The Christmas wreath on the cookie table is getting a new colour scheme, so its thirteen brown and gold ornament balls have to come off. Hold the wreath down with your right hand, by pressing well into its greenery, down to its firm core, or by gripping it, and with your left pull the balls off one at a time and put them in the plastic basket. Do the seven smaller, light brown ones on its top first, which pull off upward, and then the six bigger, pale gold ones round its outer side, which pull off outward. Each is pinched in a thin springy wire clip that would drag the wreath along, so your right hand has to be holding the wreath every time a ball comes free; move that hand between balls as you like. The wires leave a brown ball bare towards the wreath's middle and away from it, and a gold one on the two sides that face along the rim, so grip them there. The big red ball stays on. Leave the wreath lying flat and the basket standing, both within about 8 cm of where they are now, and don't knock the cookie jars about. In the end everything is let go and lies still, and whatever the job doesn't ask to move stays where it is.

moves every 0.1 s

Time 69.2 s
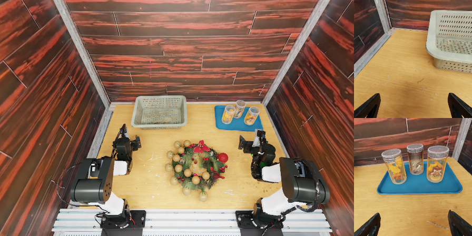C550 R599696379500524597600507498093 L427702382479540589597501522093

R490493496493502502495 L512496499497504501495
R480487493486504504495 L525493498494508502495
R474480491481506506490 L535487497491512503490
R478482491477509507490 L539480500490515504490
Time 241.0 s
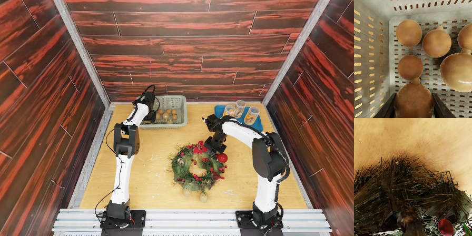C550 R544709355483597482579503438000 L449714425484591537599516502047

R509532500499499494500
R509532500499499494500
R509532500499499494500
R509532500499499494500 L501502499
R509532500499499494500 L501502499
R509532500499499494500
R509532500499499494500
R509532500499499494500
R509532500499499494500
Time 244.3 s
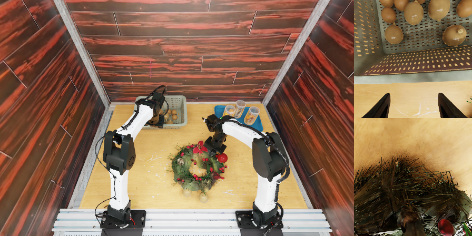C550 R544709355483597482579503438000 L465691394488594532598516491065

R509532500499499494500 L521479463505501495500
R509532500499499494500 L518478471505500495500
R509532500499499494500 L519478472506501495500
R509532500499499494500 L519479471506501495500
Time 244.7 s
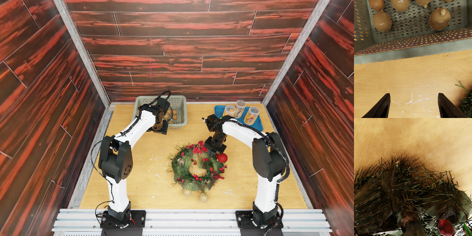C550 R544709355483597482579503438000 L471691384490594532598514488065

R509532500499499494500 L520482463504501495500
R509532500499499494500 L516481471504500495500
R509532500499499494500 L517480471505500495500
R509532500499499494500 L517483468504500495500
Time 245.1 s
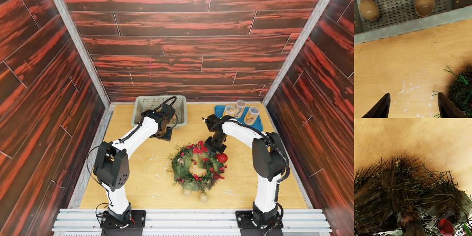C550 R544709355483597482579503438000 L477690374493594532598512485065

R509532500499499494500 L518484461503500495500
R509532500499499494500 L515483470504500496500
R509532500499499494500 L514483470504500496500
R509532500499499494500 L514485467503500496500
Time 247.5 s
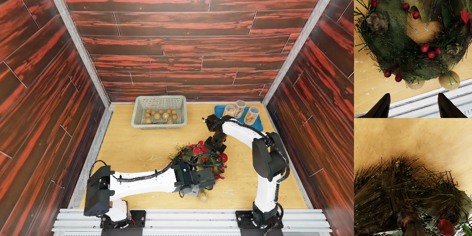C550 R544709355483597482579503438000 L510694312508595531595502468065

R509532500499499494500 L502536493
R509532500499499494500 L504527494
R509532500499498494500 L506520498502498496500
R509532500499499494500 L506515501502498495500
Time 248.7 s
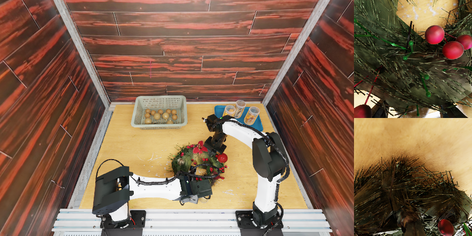C550 R544709355483597482579503438000 L511713310509595531595501469065

R509532500499499494500 L498504501
R509532500499499494500 L498501501
R509532500499499494500 L498498501
R509532500499499494500 L497498501
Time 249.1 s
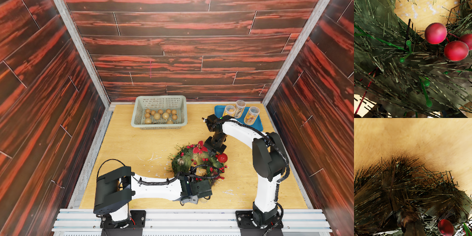C550 R544709355483597482579503438000 L511714311509594531595501469065

R509532500499499494500 L497498501
R509532500499499494500 L496498500
R509532500499499494500 L496498500
R509532500499499494500 L497498500
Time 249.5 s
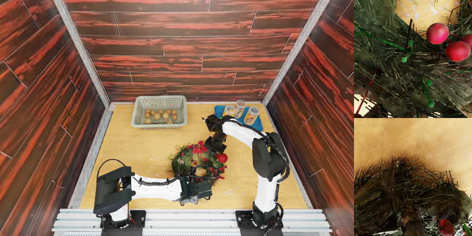C550 R544709355483597482579503438000 L511715311509594532595501470065

R509532500499499494500 L498497500
R509532500499498494500 L499497500
R509532500499499494500 L500497500
R509532500499499494500 L500497500
R509532500499499494500 L500497500
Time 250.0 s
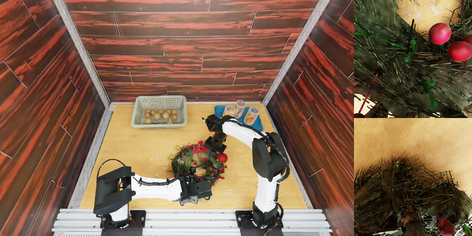C550 R544709355483597482579503438000 L510715311508594533595502470065

R509532500499499494500 L500497500
R509532500499498494500 L501497500
R509532500499499494500 L501498500
R509532500499499494500
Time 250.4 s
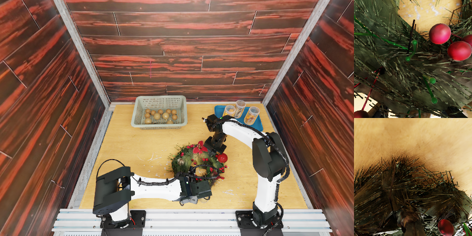C550 R544709355483597482579503438000 L510714311509594533595502470065

R509532500499499494500
R509532500499499494500
R509532500499499494500
R509532500499499494500 L501500500500501499495
R509532500499499494500 L501500500500501499495
R509532500499499494500 L500500500500501500490
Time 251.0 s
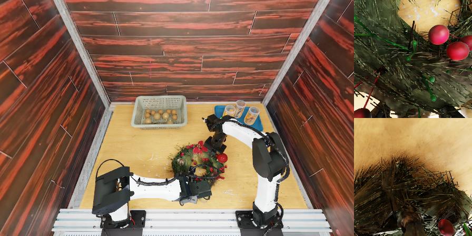C550 R544709355483597482579503438000 L510714311509594533595501470060

R509532500499499494500 L500501500500500500490
R509532500499499494500 L499502500499500501490
R509532500499499494500 L499501500499500500490
R509532500499498494500 L499501500499500500490
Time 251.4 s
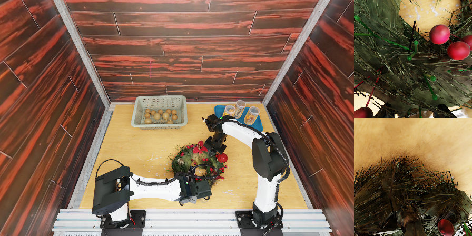C550 R544709355483597482579503438000 L510714311509594533595501470048

R509532500499499494500 L500501499499501500490
R509532500499499494500 L500501498499501500495
R509532500499499494500 L500501498499501500495
R509532500499499494500 L497499491499500500495
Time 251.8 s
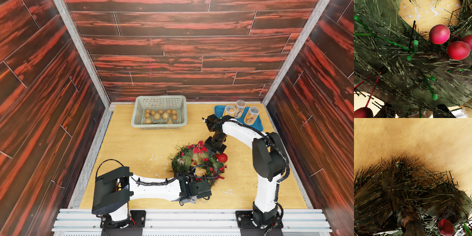C550 R544709355483597482579503438000 L510714311509594533595501470047

R509532500499499494500 L493496483499500500505
R509532500499499494500 L490486476
R509532500499499494500 L487476469
R509532501499499494500 L488457476
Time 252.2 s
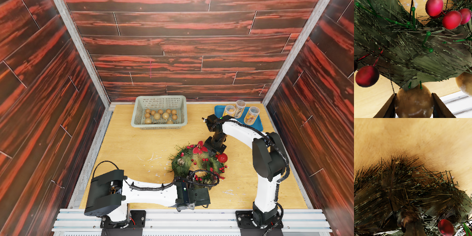C550 R543709355482597482579503438000 L508710304510594532594501466047

R509532501499499494500 L492440491500495500500
R510532501499499493500 L491433511500493500500
R509532501499498494500 L484434524501493502500
R509532501499499494500 L475454535501493505500
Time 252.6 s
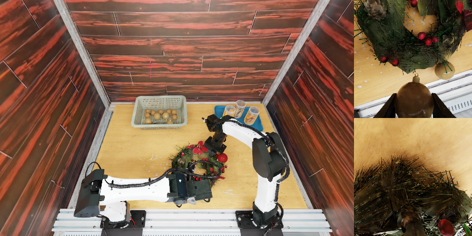C550 R543709355482597482579503438000 L508689307514593533596496472047

R509532501499498493500 L472472538500495506500
R509532501499498494500 L474484539500497506500
R509532501499499494500 L482489527500500504500
R509532501499499494500 L488489527500501501500
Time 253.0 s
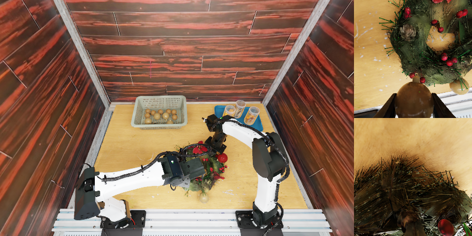C550 R543709355482597482579503438000 L500685319506594534597502478047

R509532501499498494500 L490490531500501499500
R509532501499498494500 L489491539501499499500
R509532501499499494500 L493492532
R509532501499499494500 L496492532502501497500
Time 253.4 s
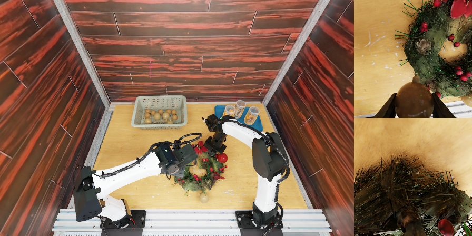C550 R543709355482597482579503438000 L494685329503594533598504480047

R509532501499499494500 L497492536502500497500
R509532501499499493500 L494493544502499497500
R509532501499498494500 L498493535502500497500
R510532501499499494500 L499497535501500498500
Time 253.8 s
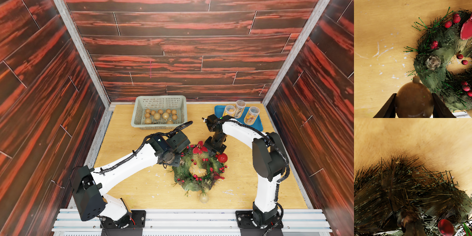C550 R543709355482597482579503438000 L490684339503594534599503483047

R509532501499499494500 L498498538501500498500
R509532500499498494500 L495497546501498498500
R510532501499499493500 L498497538
R509532501499498494500 L498497537502500498500
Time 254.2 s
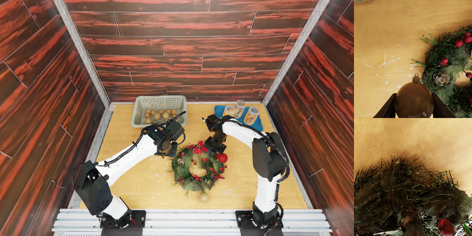C550 R543709355482597482579503438000 L486684350502594534599503486047

R509532501499499494500 L497497539502500498500
R510532501499499494500 L493497547502498498500
R509532501499498494500 L496497539502499498500
R509532501499498493500 L497498539502499498500
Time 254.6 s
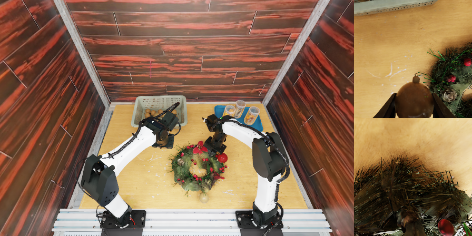C550 R543709355482597482579503438000 L482684361501594534599503489047

R509532501499499494500 L496498541502499498500
R509532501499499494500 L493498549502498498500
R510532501499499494500 L494499539502498498500
R509532501499498494500 L495499538502499498500
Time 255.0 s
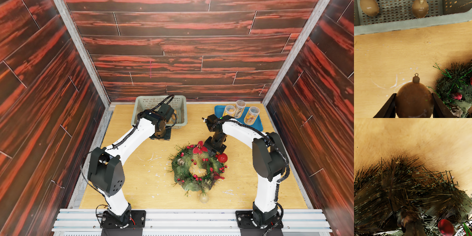C550 R543709355482597482579503438000 L478684372501594534600502492047

R509532501499498494500 L494499540502499498500
R509532501499499494500 L491498549502498498500
R509532501499499494500 L492501539
R509532501499498494500 L492502537501498500500
